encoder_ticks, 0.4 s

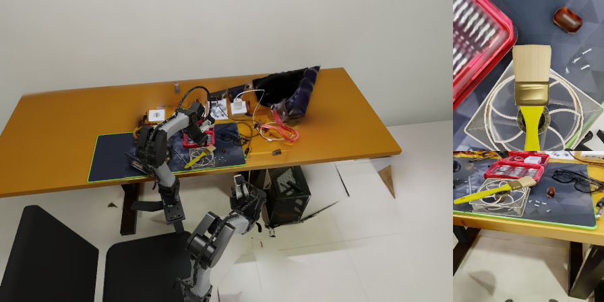R joints 35 103 51 21 -51 -24, 277 123 127, -1 95 -32, 100 0 -2, 24. L joints 47 79 60 -53 5 20, 213 436 123, 28 16 -95, 44 -90 -2, 48. Camera 24 -494 1152, 21 62 -76, 94 -33 0
2444,3217,2623,2288,1464,1777,24,2583,2951,2729,1448,2107,2277,48

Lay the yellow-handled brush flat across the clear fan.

2444,3217,2623,2288,1464,1777,24,2586,2950,2800,1334,2108,2279,48
